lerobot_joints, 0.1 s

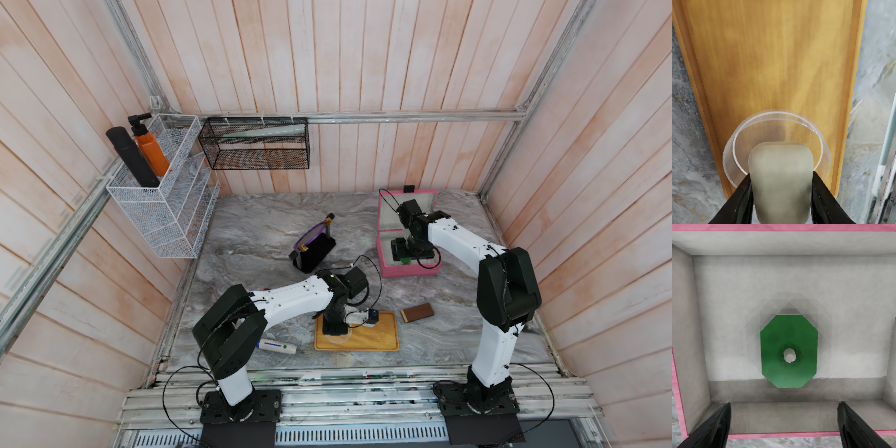R joints 19 110 85 -51 6 16, 398 -186 88, 25 -2 -97, 3 -100 3, 75. L joints -52 100 65 -51 3 42, 188 51 52, -1 -8 -100, -100 6 1, 38. Camera -115 59 895, 63 -1 -78, -3 -100 -1
{"right_j1.pos": 18.8, "right_j2.pos": 110.1, "right_j3.pos": 84.9, "right_j4.pos": -51.1, "right_j5.pos": 6.0, "right_j6.pos": 16.0, "right_grip.pos": 81, "left_j1.pos": -51.8, "left_j2.pos": 99.8, "left_j3.pos": 64.7, "left_j4.pos": -51.3, "left_j5.pos": 3.2, "left_j6.pos": 41.8, "left_grip.pos": 41}

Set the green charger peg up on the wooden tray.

{"right_j1.pos": 17.7, "right_j2.pos": 107.6, "right_j3.pos": 83.3, "right_j4.pos": -46.0, "right_j5.pos": 5.6, "right_j6.pos": 14.4, "right_grip.pos": 82, "left_j1.pos": -51.7, "left_j2.pos": 99.7, "left_j3.pos": 64.8, "left_j4.pos": -50.8, "left_j5.pos": 2.8, "left_j6.pos": 40.8, "left_grip.pos": 0}
